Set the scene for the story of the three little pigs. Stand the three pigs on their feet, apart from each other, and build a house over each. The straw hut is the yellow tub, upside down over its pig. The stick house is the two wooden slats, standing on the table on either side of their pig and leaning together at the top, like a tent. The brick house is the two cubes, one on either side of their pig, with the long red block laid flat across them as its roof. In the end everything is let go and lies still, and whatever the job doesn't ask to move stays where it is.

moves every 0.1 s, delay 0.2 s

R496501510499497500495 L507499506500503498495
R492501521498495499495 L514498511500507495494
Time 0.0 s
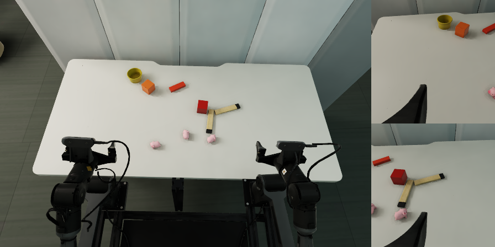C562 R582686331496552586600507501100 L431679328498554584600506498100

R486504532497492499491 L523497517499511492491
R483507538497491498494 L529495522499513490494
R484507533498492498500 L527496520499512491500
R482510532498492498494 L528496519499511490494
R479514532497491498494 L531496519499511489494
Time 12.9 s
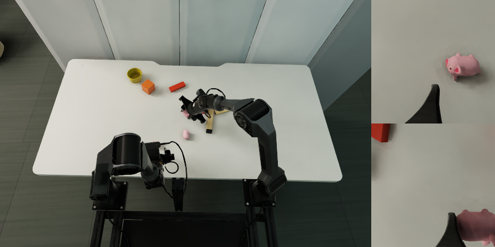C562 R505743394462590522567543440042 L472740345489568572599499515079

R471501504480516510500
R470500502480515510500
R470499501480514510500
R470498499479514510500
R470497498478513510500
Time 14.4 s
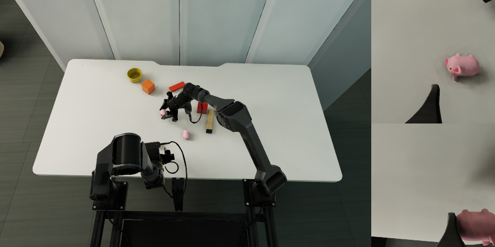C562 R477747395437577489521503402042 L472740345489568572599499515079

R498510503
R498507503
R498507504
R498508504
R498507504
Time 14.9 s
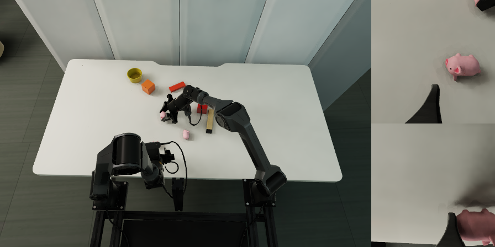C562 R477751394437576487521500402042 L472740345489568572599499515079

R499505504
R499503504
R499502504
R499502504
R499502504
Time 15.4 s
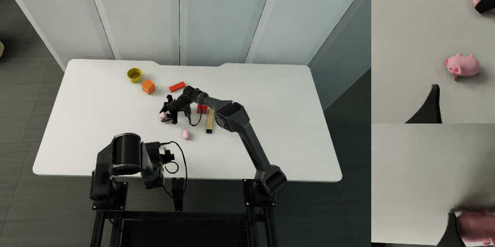C562 R476752394436576487521500402042 L472740345489568572599499515079

R499502503
R500502502
R501502501
R501502501
R501502501
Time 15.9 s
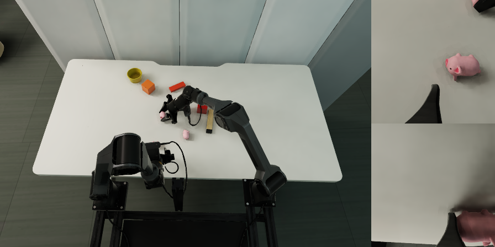C562 R476752394436576488520501402042 L472740345489568572599499515079

R501502501
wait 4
R500501499500500500537 L499504506
R500501499500500500537 L498508512501500501500
R501501498500499500524 L496514518
R502502496499498500506 L497517522
R504497496 L497519524
R507493497 L498519524
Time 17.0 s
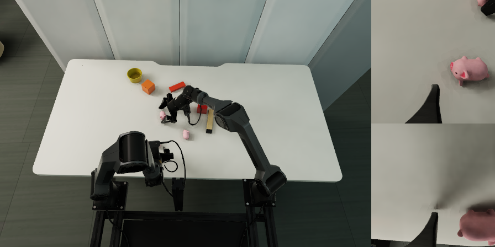C562 R475752396435575490518503402077 L470743348487568572599502515079

R512484498 L499517521
R517474500 L502514518
R524464505500501499500 L503510515
R528457510502502499500 L503507512
R523462509502502499500 L503504509
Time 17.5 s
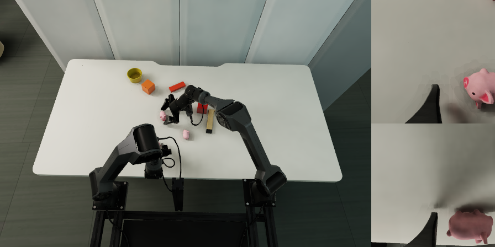C562 R480749394437576487520500402078 L468751356487568572599503515079

R528469509501504497500 L503501506501500498490
R534475509500506495500 L503499505501500498490
R530479507500506496500 L503499504501500498494
R534481510501508495500 L504499504
R537483511501509494500 L504499504
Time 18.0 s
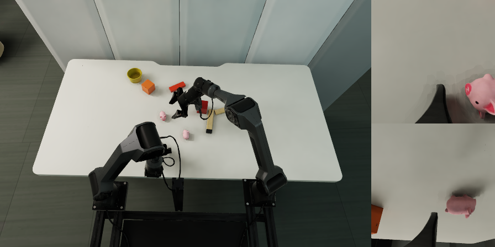C562 R492740398440580490516500401078 L468752357488568572599503514069

R528485509501507495500 L502499503
R530486511502508495500 L502499502
R534487512502508495500 L501500501
R538487512502509494500 L501500500500500500472
R540487514502510493500 L500500500500500500472
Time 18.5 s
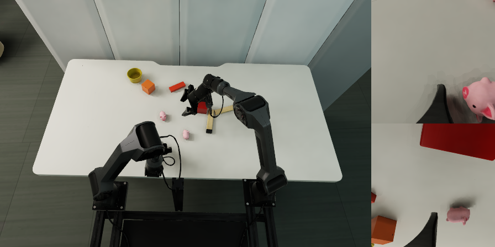C562 R504738399446584493508497400078 L468752358488568572599501515068

R537487513502510493500 L500500500500500500485
R534488512502509494500
R531488511503508495500
R530488510503508495500
R527488509503507496500 L500494500
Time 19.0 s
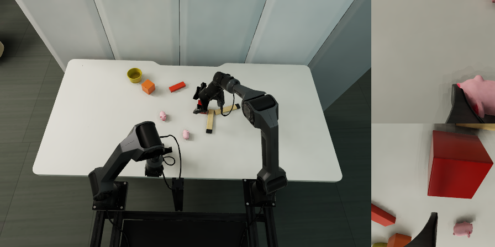C562 R520737402455589498497496400078 L469752358489568573599501515041

R525488509503507496500 L500488500
R519489509502506497500 L500481500
R515489508502505498500 L500479499
R511489506502504499500 L498482497
R507488506503503499500 L497488496
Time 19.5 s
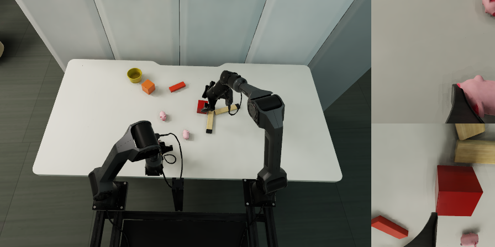C562 R528736404460592501490497401078 L470748359490567574599499515041

R506489505503503499500 L496491495498500502500
R506490505503503499500 L497492495
R507490505502503500500 L497492495
R507489505502503500500 L498492494497501501500
R507489505502503500500 L499493494497502501500
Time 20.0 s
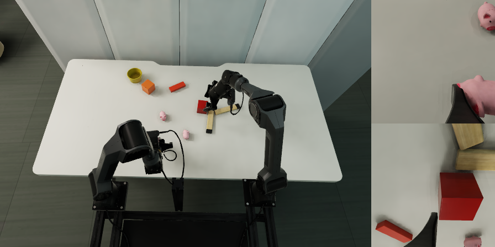C562 R531736404462592502488497401078 L470742360489566574599499516041

R506489504503502500500 L499494494497502501500
R504489504503502500500 L499497495
R503490504503502500500 L499500495
R502490504 L499501495
R502490503 L499501495
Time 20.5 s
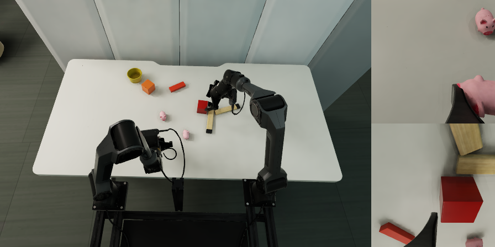C562 R533735405462593502487497401078 L469739359489566574599500515041

R501490503 L499501495
R501492504 L499501496
R501495503 L500501497
R501498502
hold
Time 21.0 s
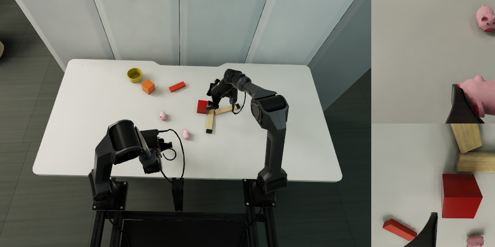C562 R533733405462593504486499401078 L469740358489568573599501514041

hold
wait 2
L502497500497498498500
L504494500495497496500
L511492501491496491500
L518491503490496487500
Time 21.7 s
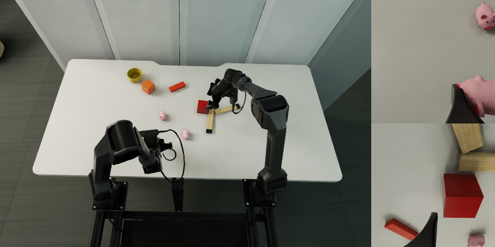C562 R533733405462593505485499401078 L469739357489570571599500515041

L529493506490498482500
L535496507490500480500
L539500508490500478500
L541501508490501477500
L539503507489500478500
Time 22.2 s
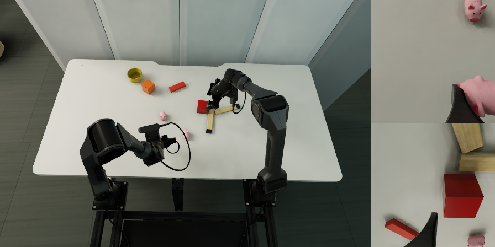C562 R533733405462593505485499401078 L479738358503581559596482520041

L537503506487500479500
L532505504484499481500
L528507502482499483500
L519509499480498487500
L512510497479497491500
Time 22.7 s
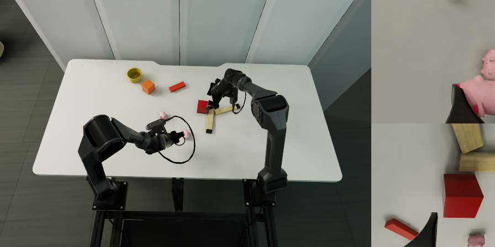C562 R533733405462593505485499401078 L491739359524586544589462525041

L501510496478496495500
L493511496477495498500
L484510497477493502500
L478509498477492505500
L474507499477492506500
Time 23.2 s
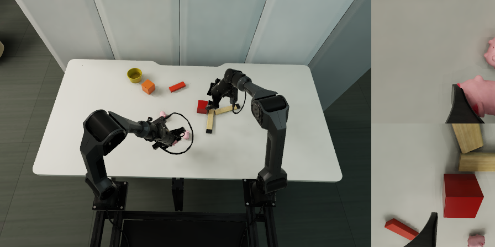C562 R533733405462593505485499401078 L493742356532593516583464543041

L474505499477492505500
L477501499477492502500
L479498498476492499500
L482493498476493496500
L485489498476494494500
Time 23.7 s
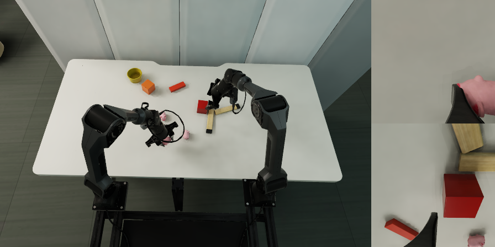C562 R533733405462593505485499401078 L484743356526596493579483558041

L486486499477495491500
L487484500478495490500
L484489500479495490500
L482495500479496491500
L481508499481496493500
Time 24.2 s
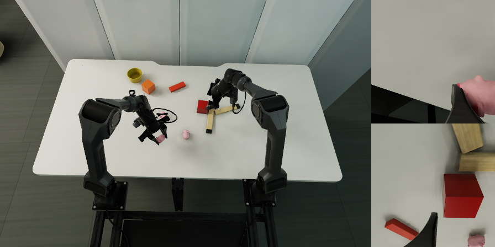C562 R533733405462593505485499401078 L478738356536587467573496569041

L481517499483497494500
L487515499489498496500
L492516500493499497500
L495516501496499498500
L496517501496499499500
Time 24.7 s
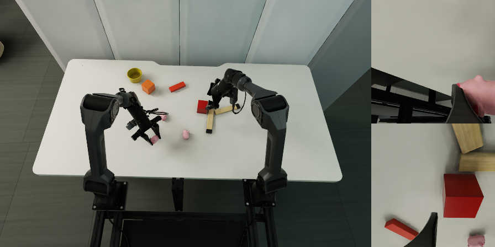C562 R533733405462593505485499401078 L471742356544575451569506572041

L497513502
L497512503
L498511504
L498512505
L498512505
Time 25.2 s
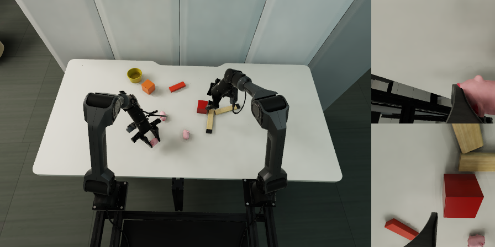C562 R533733405462593505485499401078 L470746355544573448569509571041

L498509505
L498509504
L498510504
L498509504
L498507504
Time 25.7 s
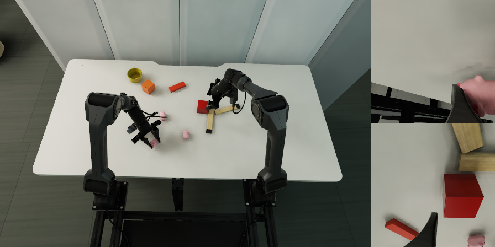C562 R533733405462593505485499401078 L470749355544573448570509571041

L498505504
L498504504
L499502503
L499501502
hold
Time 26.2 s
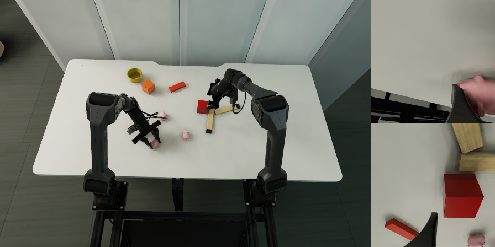C562 R533733405462593505485499401078 L470751355544573448569509572041

hold
hold
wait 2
R496508501 L500500500500500500537
R491516503 L500500500500500500537
R487526504 L500500500500500500524
